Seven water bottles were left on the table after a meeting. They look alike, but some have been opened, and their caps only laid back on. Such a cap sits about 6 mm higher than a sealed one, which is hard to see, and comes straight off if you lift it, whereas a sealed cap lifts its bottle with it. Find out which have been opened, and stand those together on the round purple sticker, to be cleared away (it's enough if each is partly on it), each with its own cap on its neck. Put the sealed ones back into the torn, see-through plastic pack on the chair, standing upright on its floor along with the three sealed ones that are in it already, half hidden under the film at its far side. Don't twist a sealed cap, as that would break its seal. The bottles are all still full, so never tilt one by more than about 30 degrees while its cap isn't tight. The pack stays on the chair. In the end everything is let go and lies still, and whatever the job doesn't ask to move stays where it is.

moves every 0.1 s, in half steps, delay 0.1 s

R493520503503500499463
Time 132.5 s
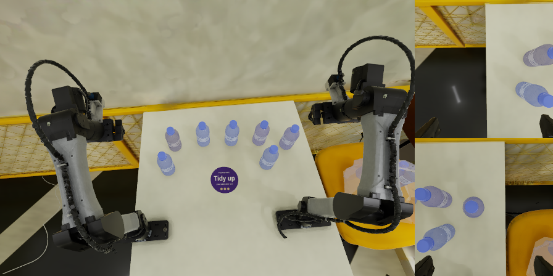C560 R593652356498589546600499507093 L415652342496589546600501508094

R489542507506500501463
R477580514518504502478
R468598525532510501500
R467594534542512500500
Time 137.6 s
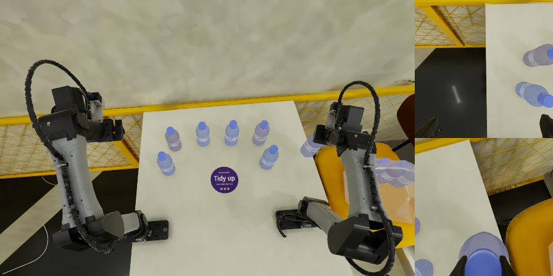C560 R605679353517580558596499473030 L415652342496589546600501508093

R617414387507566497490
R614416385508570495490
R611418386510570492490
R611430386510570492490
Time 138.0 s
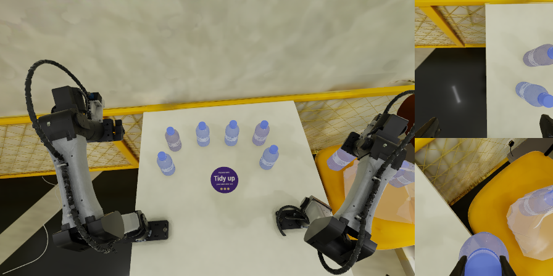C560 R625671334537581545578499437030 L415652342496589546600501508094

R615440388509572489490
R625466401507564488490
R634486416506556487490
R633498446507542485490
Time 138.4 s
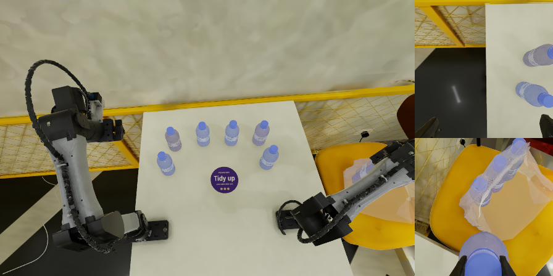C560 R643669315550583525546499411030 L415652342496589546600501508094

R629500470508528479490
R604494492508516476490
R584486501508508476490
R558472505508504476490
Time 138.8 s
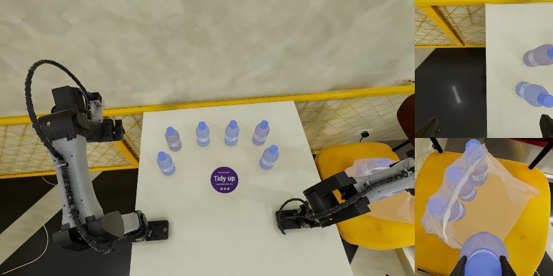C560 R658676308552584515530499405030 L415652342496589546600501508093

R541462506508502476490
R528460504507500478490
R523462505507500481490
R521462504506500483490
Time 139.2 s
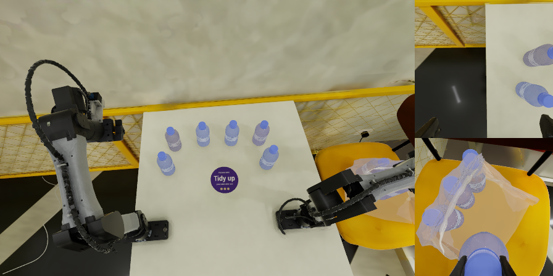C560 R662677308554583515529499404030 L415652342496589546600501508094

R520462503506500483490
R518464504505500484490
R514468504504500486490
R508472503505500489490
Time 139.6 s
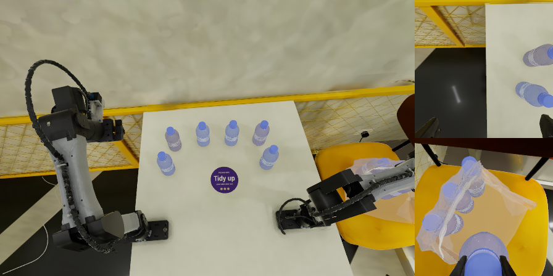C560 R664675308557581516528499404030 L415652342496589546600501508093

R505478503503500492490
R503484502
R503490502
R502494501
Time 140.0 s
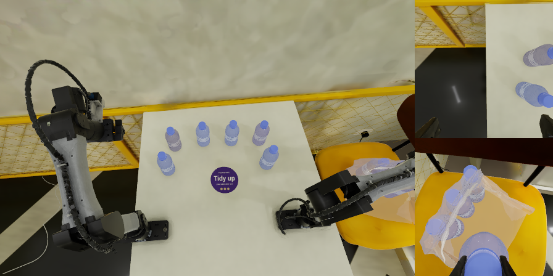C560 R664673309560578517528499404030 L415652342496589546600501508093

hold
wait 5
R517516496
R533528492499504502490
R563550494499508502490
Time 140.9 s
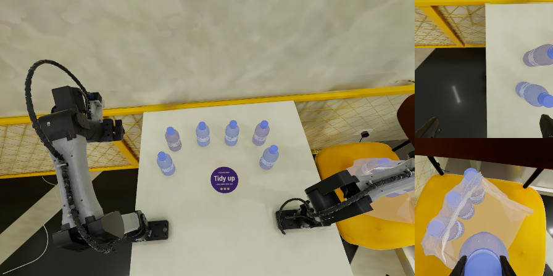C560 R665672309561578517528499404030 L415652342496589546600501508093

R586568495500508500490
R595582503501506498490
R593586506
R574584510
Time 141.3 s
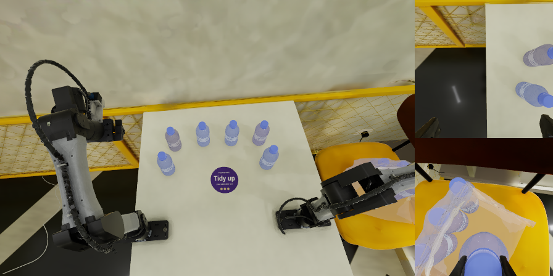C560 R677681308560579514524499403030 L415652342496589546600501508093

R556578512
R534568507
R520560503
R509554501
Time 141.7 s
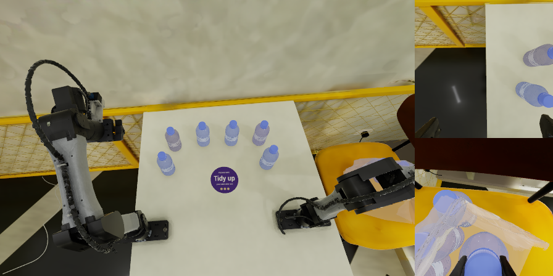C560 R685692310561578514524499403030 L415652342496589546600501508093

R506550499
R501546498
R498546496
R495538497
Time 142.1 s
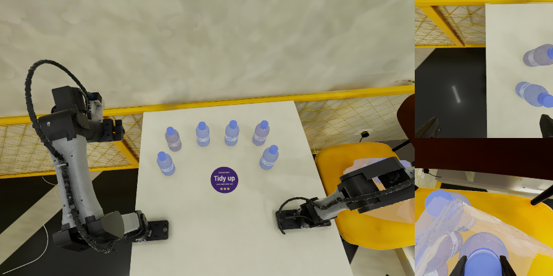C560 R687696311562577515524499403030 L415652342496589546600501508093

R495534497
R495530497
R493528496
R492530495499500506490
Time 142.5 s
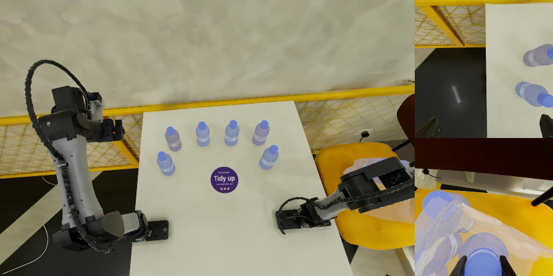C560 R687696311563576515524499403030 L415652342496589546600501508093

R492530495499500506490
R490528496499500506490
R493518496
R498506499
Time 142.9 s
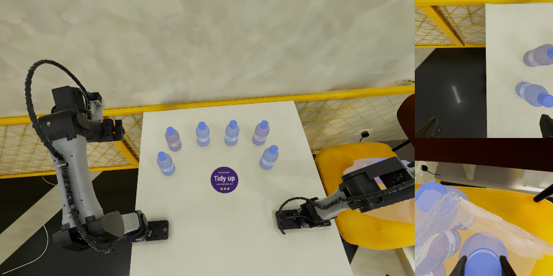C560 R686700310561578514524499403030 L415652342496589546600501508093

hold
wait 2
R500500500500500500518
R500500500500500500518
R485484498500500500517
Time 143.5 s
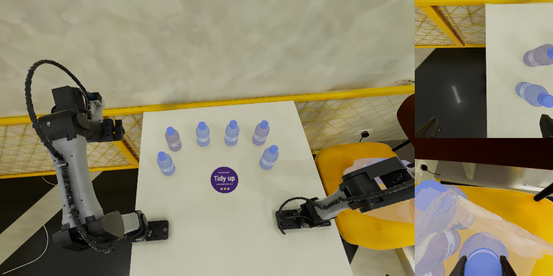C560 R687699310562577514524499403038 L415652342496589546600501508093

R460474492
R413456500497494508500
R370444509496488510500
R332462535495474516500
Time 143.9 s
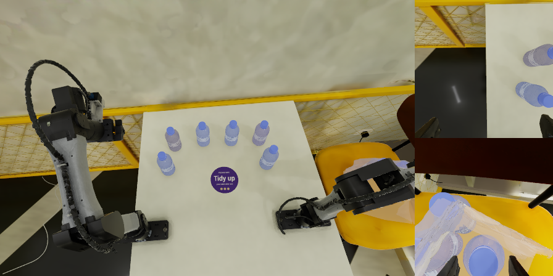C560 R684691310567573516524499403047 L415652342496589546600501508093

R314490556492464521500
R310520570490454524500
R311538573486448527500
R315540571485442524500
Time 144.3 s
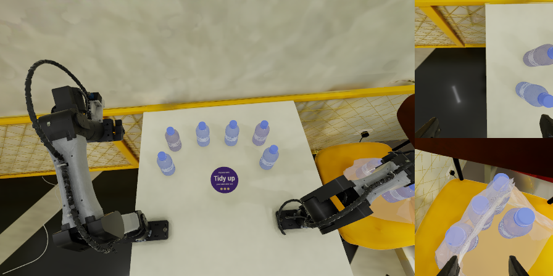C560 R661681322565570531544499410047 L415652342496589546600501508093

R319536571485438521500
R322536566483434520500
R324536563481430516500
R324536555479428515500
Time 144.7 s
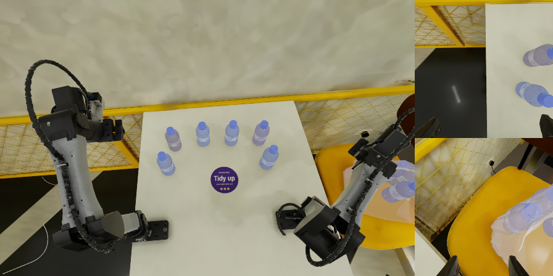C560 R635679339548571552574499432047 L415652342496589546600501508093

R326534549479428511500
R328530541480428509500
R331522536482430506500
R335518534482432503500
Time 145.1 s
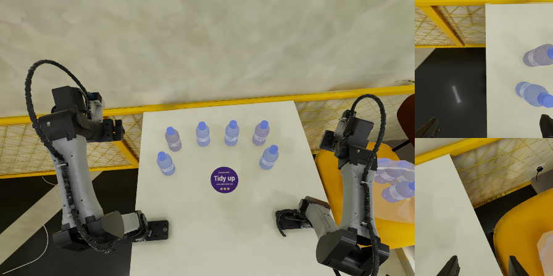C560 R607680352521573565595499470047 L415652342496589546600501508093

R337510538485434502500
R342502538488438500500
R345500538491442499500
R361496534494452499500
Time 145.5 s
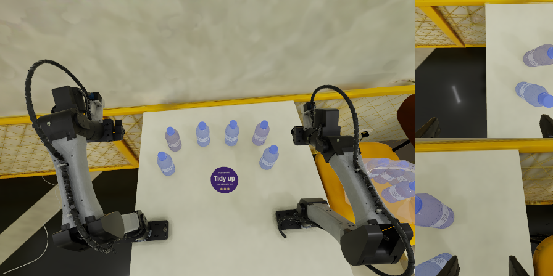C560 R579682360495576564600499509047 L415652342496589546600501508093

R379494531497460498500
R415496520497474498500
R439498511497482498500
R469500500495490497500
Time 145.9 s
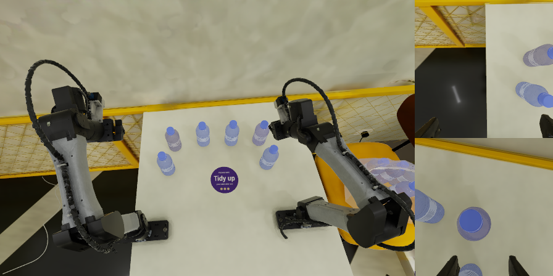C560 R560681366480576562595499531047 L415652342496589546600501508093

R489502495495496497500
R498506492493498496500
R499506490492500497500
R500508488492500497500
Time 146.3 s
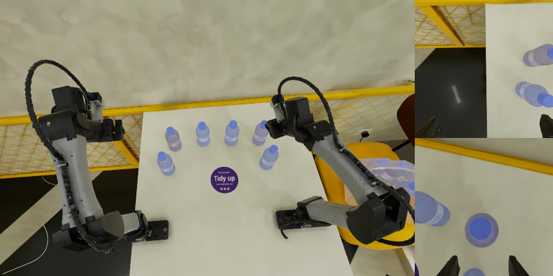C560 R557680367479575562594499533047 L415652342496589546600501508093

R500508488492500497500
R500508488492500497500
R500510488492500497500
R502510489493500496500
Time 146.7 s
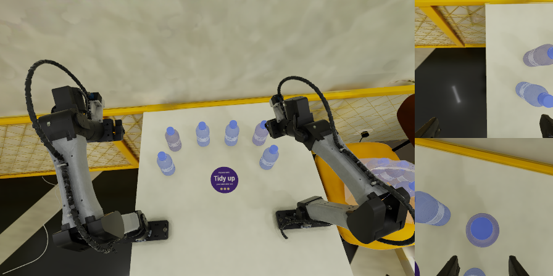C560 R557680367479576561594499534047 L415652342496589546600501508093

R503508492
R502504497
hold
hold
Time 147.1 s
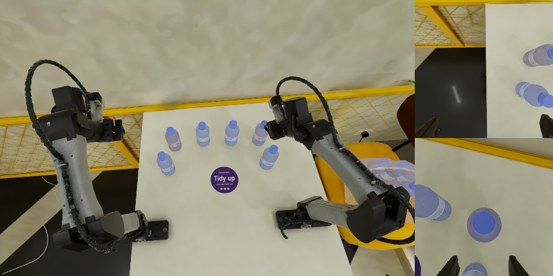C560 R557681365479578559594499534047 L415652342496589546600501508093

hold
R496514514502500501508
R490530527502500501508
R484550544502500501505
R480568556
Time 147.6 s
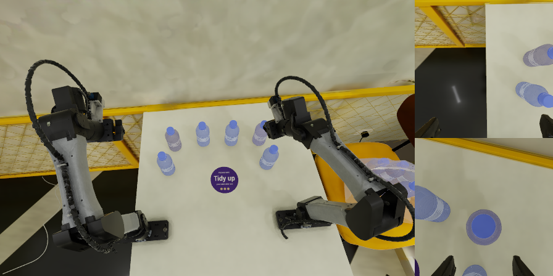C560 R556683367479578558594499534054 L415652342496589546600501508093

R481564549
R485550540
R490522527508500503500
R494508517508500503500
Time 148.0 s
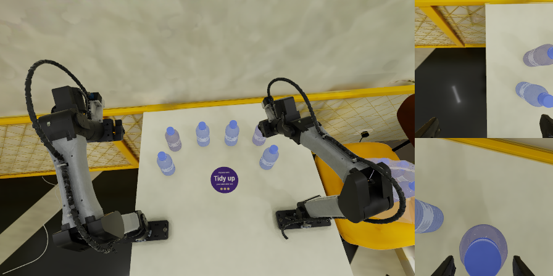C560 R554692374480580557594499534055 L415652342496589546600501508093

R497506508
R499510502
R500512500
R500512500
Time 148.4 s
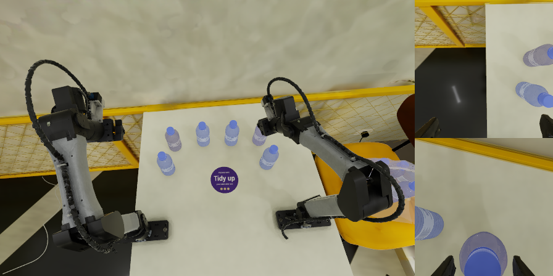C560 R553692376479578559594499534055 L415652342496589546600501508093

R498512499
R498508499
R500504500
hold
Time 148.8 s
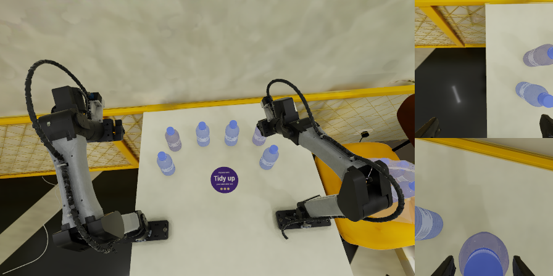C560 R553693375479578559594499534055 L415652342496589546600501508093

hold
hold
hold
R501502498500500500460
R501502498500500500460
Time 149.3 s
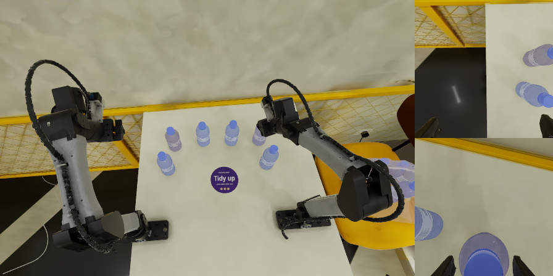C560 R553693376479578559594499534046 L415652342496589546600501508093

R501500498500500500462
R501500498500500500470
R502478497499500502470
R505456496500500500470
